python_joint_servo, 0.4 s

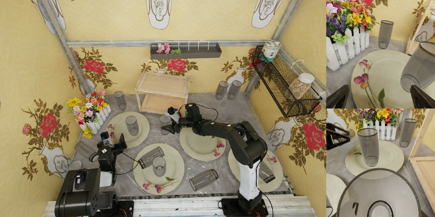R joints 30 116 71 17 -42 -20, 402 52 122, 23 91 -36, 97 -25 -1, 64. L joints 3 78 4 61 -2 -10, 327 331 104, 97 10 -22, 13 -98 14, 91. Camera -125 61 887, 64 0 -77, -2 -100 -1
right.servo_j([0.528, 2.026, 1.234, 0.295, -0.738, -0.343])
right.gripper.move(0.064)
left.servo_j([0.053, 1.358, 0.076, 1.061, -0.038, -0.168])
left.gripper.move(0.091)

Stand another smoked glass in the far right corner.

right.servo_j([0.522, 2.020, 1.214, 0.343, -0.695, -0.304])
right.gripper.move(0.023)
